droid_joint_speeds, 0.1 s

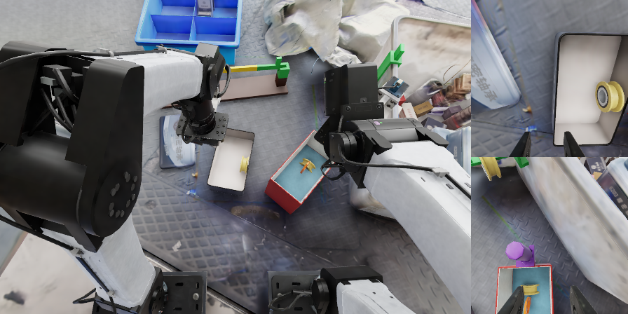R joints 3 71 41 -32 28 40, 283 -228 211, 44 -45 -78, -70 -72 1, 42. L joints -16 112 70 -47 2 -5, 328 69 109, 0 -3 -100, -19 -98 3, 30. Camera 56 4 659, 39 0 -92, -1 -100 0

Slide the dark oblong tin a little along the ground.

[0.00, 0.00, 0.02, -0.01, 0.00, 0.00, 0.55, -0.08, 0.02, -0.09, 0.12, -0.02, -0.04, 0.68]
